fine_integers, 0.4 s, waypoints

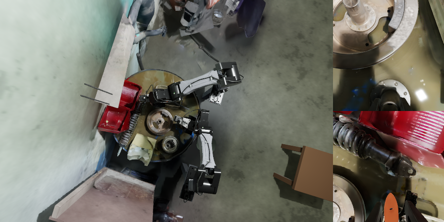R 372 -97 95, 52 22 -83, 40 -92 1, 29. L 165 -29 33, 58 -3 -81, -8 -100 -2, 23. Camera 253 -5 1177, 2 -5 -100, -96 -30 0
37221,-9740,9462,-28393,-5895,-8800,2892,16473,-2924,3303,29836,-1342,9630,2347

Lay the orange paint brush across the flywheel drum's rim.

37494,-9350,7580,-28391,-5909,-8783,2846,16747,-2786,8982,29932,-1284,9598,0
